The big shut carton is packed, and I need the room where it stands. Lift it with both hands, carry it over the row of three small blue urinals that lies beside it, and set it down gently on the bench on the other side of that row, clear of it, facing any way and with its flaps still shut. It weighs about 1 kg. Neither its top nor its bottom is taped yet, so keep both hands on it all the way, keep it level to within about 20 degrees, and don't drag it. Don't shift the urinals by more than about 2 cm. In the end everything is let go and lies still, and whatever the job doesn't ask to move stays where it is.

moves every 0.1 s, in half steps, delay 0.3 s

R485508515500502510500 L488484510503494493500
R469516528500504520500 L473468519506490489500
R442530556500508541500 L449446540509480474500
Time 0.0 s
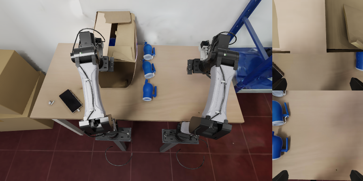C563 R576658364502589546600501494092 L456651365503588547600498498092

R415538579503510557500 L433432552513474463500
R393540600503514571500 L425446565516472446500
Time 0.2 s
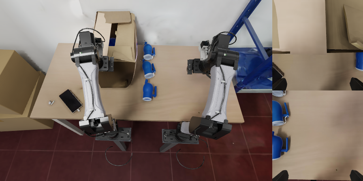C563 R576659364502589545600501493092 L455651366503588548600497499092

R381538610507520580500 L428468573515472432500
R374532618508522586500 L436498580515476420500
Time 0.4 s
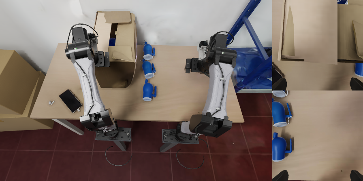C563 R572662368496590544599509491092 L449646371504586551599492506092

R372526620507522588500 L442510589518478415500
R371518625507522590500 L449526595520480413500
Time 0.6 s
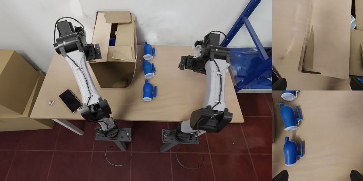C563 R565667374484589542596523487092 L440642377508583556597481515092

R372514626508520592500 L447526606525478416500
R371510625506520593500 L452538613525480416500
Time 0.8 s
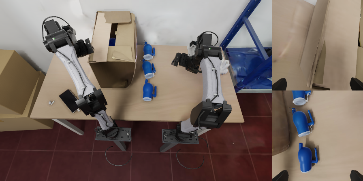C563 R556672382471585543590540481092 L432645383518579558590463524092

R372504628506518593500 L455556615520480415500
R372498628506514593500 L467574614516484413500
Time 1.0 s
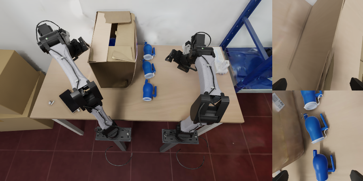C563 R547676390458579545579557475092 L427650390529573561578445529092

R374494628506512593500 L473582613514486416500
R383488620507510590500 L490578606512488424500
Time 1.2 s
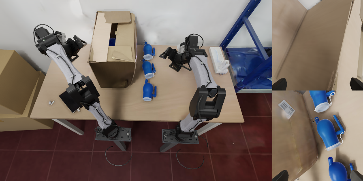C563 R538680399446570547564570470092 L423655398539564566563429532092

R389482613509508588500 L503570601511492431500
R404472594509506580500 L517552590511496443500
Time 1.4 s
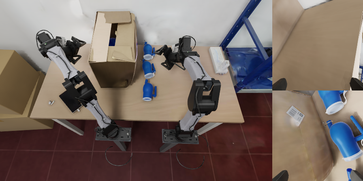C563 R529684408436559550547581465092 L420664406548555569544418535092

R417466577512504571500 L528540584513500449500
R435460553511502559500 L531524567511502461500
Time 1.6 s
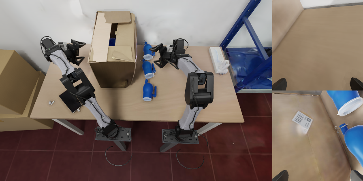C563 R521688418428546552528588461092 L418674413553546571526411538092

R448456538513500548500 L525514554510502469500
R465454521515496534500 L513498534510504480500
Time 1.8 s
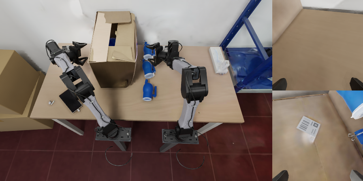C563 R514690425424534555511591459092 L419681419557538573512408539092

R478456512514496522500 L506492519508504488500
R485460505513494514500 L504492509507504493500
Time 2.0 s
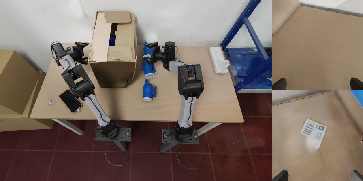C563 R510691430422524557498591459092 L422684424560532574503408538092

R486468503512494508500 L505498505505504493500
R486476501509494506500 L505500503503504495500
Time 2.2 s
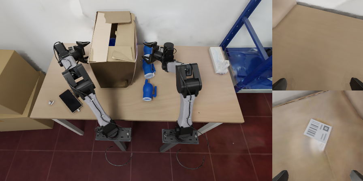C563 R509689431421518558491591460092 L423685426561528574499407536092

R486480501509494504500 L506504501503506495500
R485484499507494503500 L506504499501506496500
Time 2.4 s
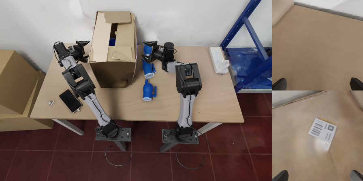C563 R509687432421515559489592461092 L423684427560527575498406535092

R488488500504494501500 L504506499
R492492500
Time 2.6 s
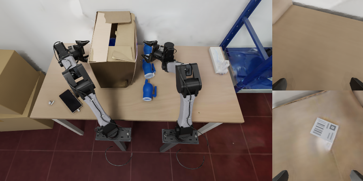C563 R508686432420514559488592462092 L423683427561526575498406534092

R496496501
L500496500
